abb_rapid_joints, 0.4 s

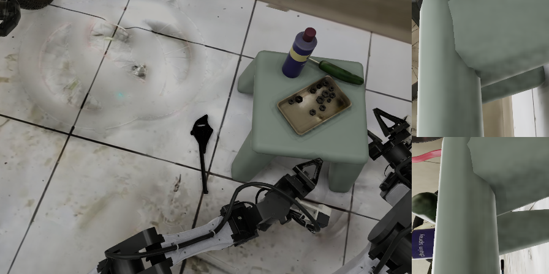R joints -43 121 63 53 -74 88, 443 -508 164, 86 51 -1, -3 3 -100, 90. L joints -69 148 116 27 -19 90, 313 -337 162, 65 -75 -7, -3 7 -100, 91. Camera 29 -3 1071, 38 -8 -92, -3 -100 8
T_ROB_R: MoveAbsJ [-43.4,121.0,63.3,52.7,-73.9,88.2], vmax, fine, tool0;
T_ROB_R: g_MoveTo 90.4;
T_ROB_L: MoveAbsJ [-68.6,148.0,115.8,27.2,-19.2,89.5], vmax, fine, tool0;
T_ROB_L: g_MoveTo 90.5;

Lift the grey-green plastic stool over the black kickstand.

T_ROB_R: MoveAbsJ [-44.8,117.5,60.0,55.2,-67.3,89.7], vmax, fine, tool0;
T_ROB_R: g_MoveTo 91.8;
T_ROB_L: MoveAbsJ [-69.7,142.8,108.6,31.8,-22.2,89.4], vmax, fine, tool0;
T_ROB_L: g_MoveTo 91.3;
